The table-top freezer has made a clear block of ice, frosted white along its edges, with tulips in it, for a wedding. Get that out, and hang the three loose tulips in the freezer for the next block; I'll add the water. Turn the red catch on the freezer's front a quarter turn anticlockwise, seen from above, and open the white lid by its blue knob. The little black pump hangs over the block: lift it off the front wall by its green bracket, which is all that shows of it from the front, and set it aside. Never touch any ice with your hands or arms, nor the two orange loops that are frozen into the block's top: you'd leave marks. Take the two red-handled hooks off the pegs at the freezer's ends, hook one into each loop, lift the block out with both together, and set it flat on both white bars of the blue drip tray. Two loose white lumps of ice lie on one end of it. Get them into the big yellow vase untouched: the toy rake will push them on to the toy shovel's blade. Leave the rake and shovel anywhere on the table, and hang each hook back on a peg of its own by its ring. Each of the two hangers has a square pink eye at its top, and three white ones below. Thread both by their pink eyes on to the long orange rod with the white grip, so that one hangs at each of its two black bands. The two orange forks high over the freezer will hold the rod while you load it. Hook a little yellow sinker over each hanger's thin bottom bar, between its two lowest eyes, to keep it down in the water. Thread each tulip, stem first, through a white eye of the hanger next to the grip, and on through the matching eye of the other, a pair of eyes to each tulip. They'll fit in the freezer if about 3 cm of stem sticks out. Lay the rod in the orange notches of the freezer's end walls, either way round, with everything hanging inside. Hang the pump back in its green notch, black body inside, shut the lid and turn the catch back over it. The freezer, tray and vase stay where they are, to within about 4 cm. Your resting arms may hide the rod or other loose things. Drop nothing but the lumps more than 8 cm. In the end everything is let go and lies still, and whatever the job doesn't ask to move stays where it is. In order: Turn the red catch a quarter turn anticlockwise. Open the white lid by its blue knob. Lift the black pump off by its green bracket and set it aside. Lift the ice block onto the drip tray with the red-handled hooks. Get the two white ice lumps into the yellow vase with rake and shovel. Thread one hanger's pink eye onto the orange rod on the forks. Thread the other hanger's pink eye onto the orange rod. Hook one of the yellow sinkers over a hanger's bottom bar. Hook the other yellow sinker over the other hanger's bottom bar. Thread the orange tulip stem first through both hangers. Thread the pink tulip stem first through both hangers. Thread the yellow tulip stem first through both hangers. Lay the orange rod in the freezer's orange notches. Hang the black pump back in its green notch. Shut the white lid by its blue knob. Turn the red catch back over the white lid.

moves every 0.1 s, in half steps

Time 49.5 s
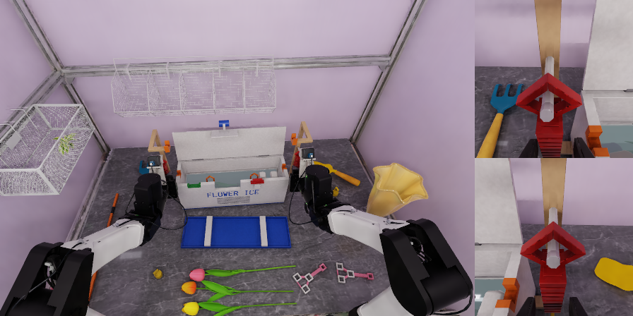C548 R550666384493534594600499508030 L437664375493533594600500508031

R497484528506498500500 L493494520
R497486528 L491496520
R497488526 L493496518
R497488524506500502500 L493496518
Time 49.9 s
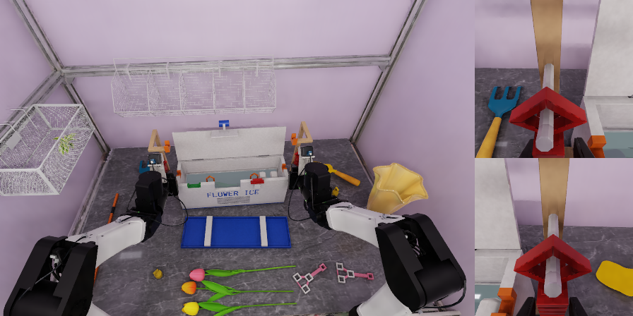C548 R550667386492534594600499509030 L437665378493532594600500508031

R497484520506500502500 L493494512
R497482516506500502500 L494494508
R497480514506500502500 L492494504
R499480512506500502500 L492494504
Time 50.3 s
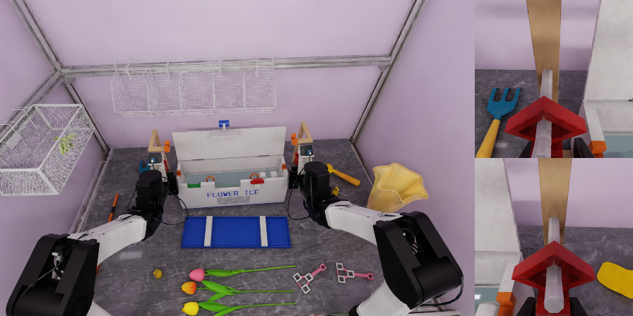C548 R550667387492534594600499509030 L437665379493532594600500508031

R499482512506500502500 L492494504
R500486510 L492494504
R500492506 L494496504
R498498502 L498496502
